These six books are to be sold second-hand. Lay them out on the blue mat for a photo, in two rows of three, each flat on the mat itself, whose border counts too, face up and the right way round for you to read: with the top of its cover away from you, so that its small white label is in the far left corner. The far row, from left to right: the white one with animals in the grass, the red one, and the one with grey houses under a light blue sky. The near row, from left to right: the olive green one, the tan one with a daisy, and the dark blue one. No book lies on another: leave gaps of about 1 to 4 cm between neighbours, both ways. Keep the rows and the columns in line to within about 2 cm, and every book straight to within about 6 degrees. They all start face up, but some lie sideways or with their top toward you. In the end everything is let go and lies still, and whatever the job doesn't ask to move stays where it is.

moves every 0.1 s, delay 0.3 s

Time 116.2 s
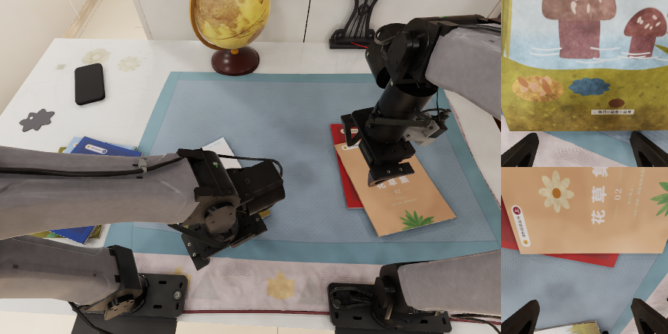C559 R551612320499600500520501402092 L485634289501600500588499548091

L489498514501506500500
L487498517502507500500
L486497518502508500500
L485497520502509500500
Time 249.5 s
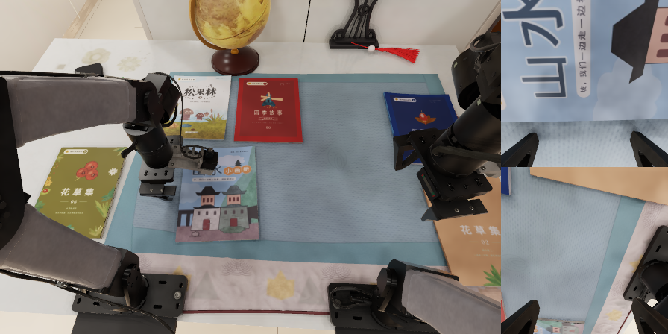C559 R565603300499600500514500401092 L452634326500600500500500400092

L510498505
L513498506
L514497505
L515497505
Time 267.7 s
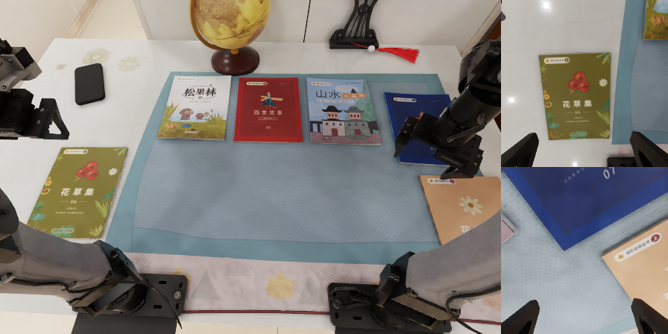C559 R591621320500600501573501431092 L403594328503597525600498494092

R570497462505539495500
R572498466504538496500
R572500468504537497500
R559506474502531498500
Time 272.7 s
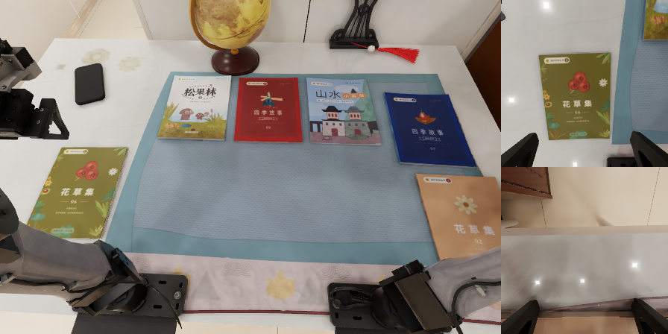C559 R633636290504600500490501400092 L403594328503597525600498494092

R464496500500504507500
R462497499500504508500
R464497499500503507500
R464497499500503507500
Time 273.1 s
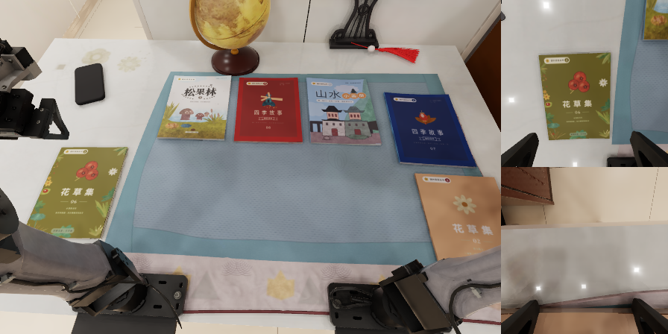C559 R631636290508600501489501401092 L403594328503597525600498494092

R464498499500503507500
R465497499500503507500
R465497499500503506500
R465497499499502506500
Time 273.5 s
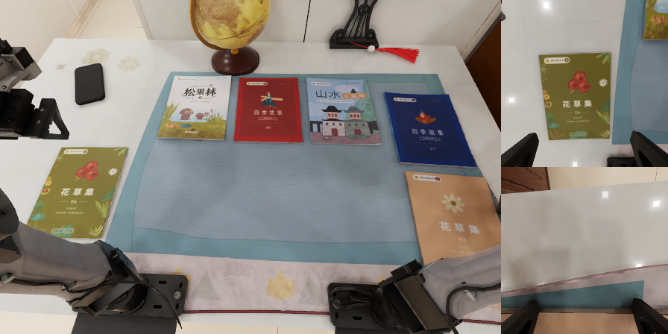C559 R624636290506600501485502401092 L403594328503597525600498494092

R464498499499502507500
R465497499499503507500
R464497499499503506500
R462498498499503506500
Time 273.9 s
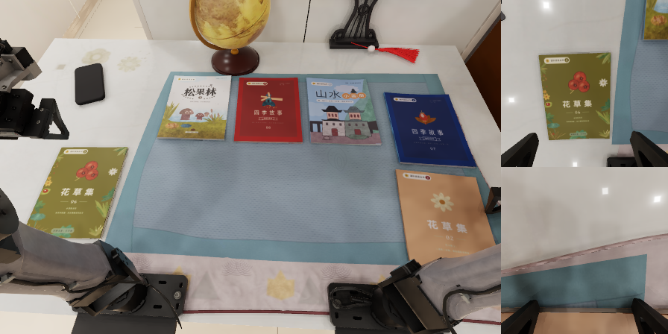C559 R618635291506600501483502401092 L403594328503597525600498494092

R461498498499503506500
R462497498499504506500
R462498498499504506500
R461498498499504506500
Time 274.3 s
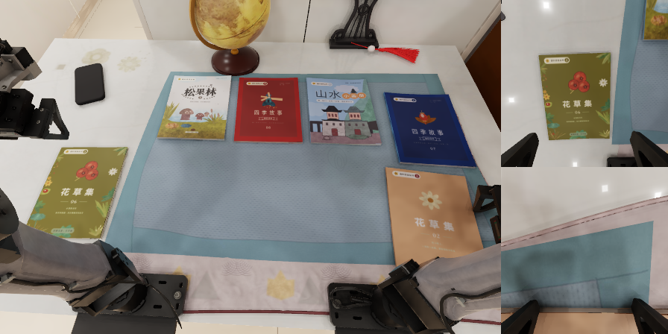C559 R611635292505600501481502402092 L403594328503597525600498494092

R461498497499504506500
R460498497499504507500
R461498497498504507500
R460498496498504507500
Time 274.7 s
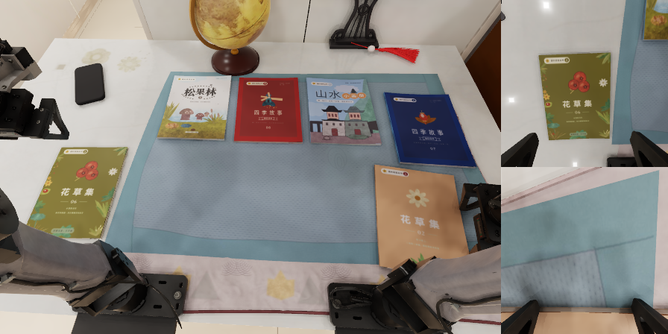C559 R604635293506600501478503402092 L403594328503597525600498494092

R459499495498504507500
R458499494498504507500
R459499494497504507500
R460499494497504507500
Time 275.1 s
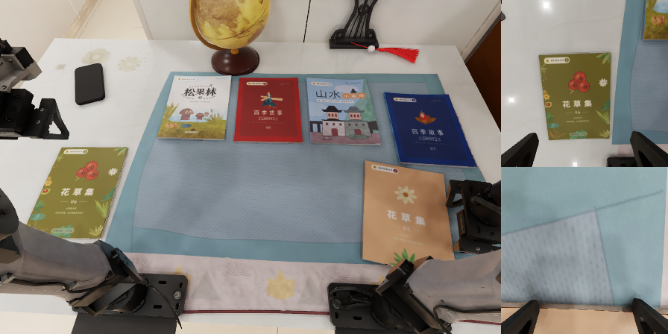C559 R597635295506600503476504403092 L403594328503597525600498494092

R461499494497505507500
R462499494497505507500
R463499493497505506500
R463499493497505506500
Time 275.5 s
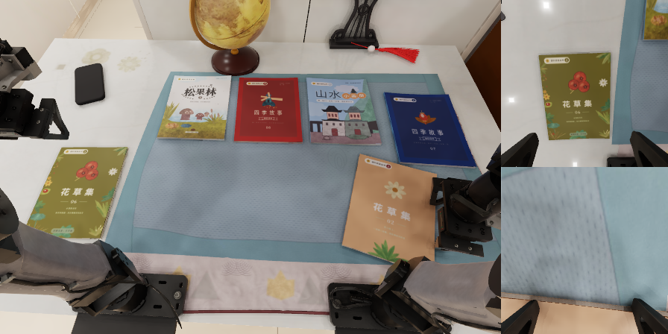C559 R590635296505600503474504403092 L403594328503597525600498494092

R464499493497505506500
R467499492496505506500
R473499492496505505500
R476499491496504505500
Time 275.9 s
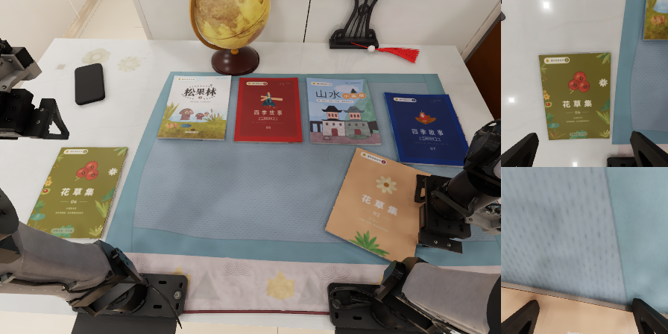C559 R582635298504600504472505404092 L403594328503597525600498494092

R478499490496504505500
R479499490497503504500
R479499490497503505500
R481500490497502505500
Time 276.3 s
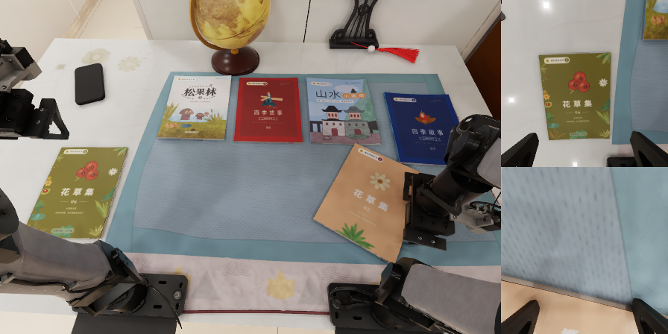C559 R577635299504600503469504405092 L403594328503597525600498494092

R482499491497502505500
R481499492497501504500
R482499491497501504500
R485499491497501504500
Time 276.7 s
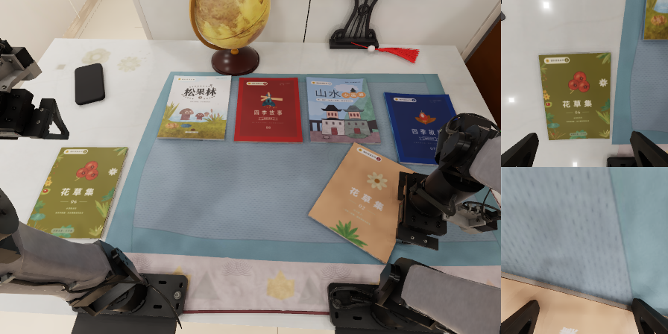C559 R574635299504600503468504405092 L403594328503597525600498494092

R489500490497501504500
R490499490497501504500
R490499490497501504500
R490499490497501504500
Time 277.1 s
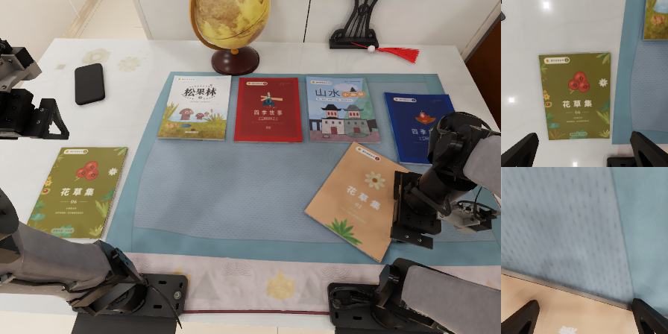C559 R572635300504600503468504405092 L403594328503597525600498494092

R491500491497500504500
R493500492497500503500
R495500494498499502500
R497500494
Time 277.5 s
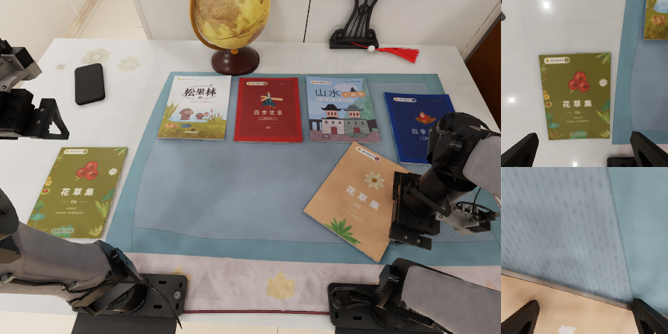C559 R571635299502600502466503406092 L403594328503597525600498494092

R498500496
R500500497
R502500498
R501500498
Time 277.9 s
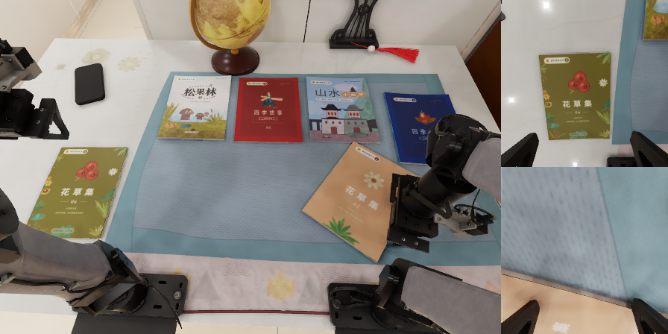C559 R569634298500600502466501406092 L403594328503597525600498494092

R501500498
R501500498
R501500498
R501501499
R501495499
R501489499
R502476502
R504463509501501499500
R508456527505504498500
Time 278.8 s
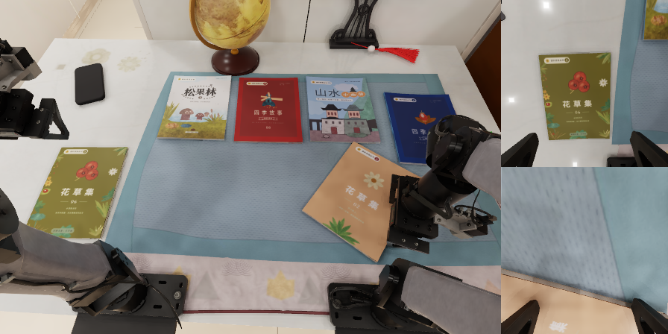C559 R569634296498600499467499406092 L403594328503597525600498494092

R510457538507506497500
R510471550508509497470
R511485559508512497470
R513493569510514497460
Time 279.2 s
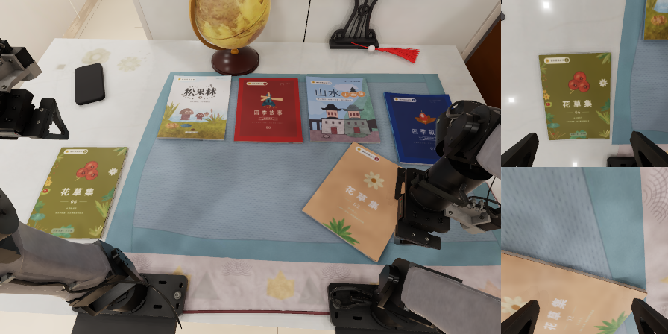C559 R569623299498600499467499406092 L403594328503597525600498494092

R516494578513516496472
R519493587515516496460
R520493591515517496472
R518498584513515497477
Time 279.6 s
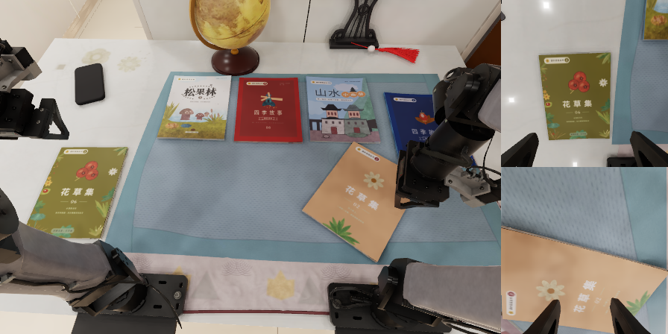C559 R571622311497600496459496409037 L403594328503597525600498494092

R515503575510514497490
R512508558508511498500
R510512547506509498500
R508514535505507498500
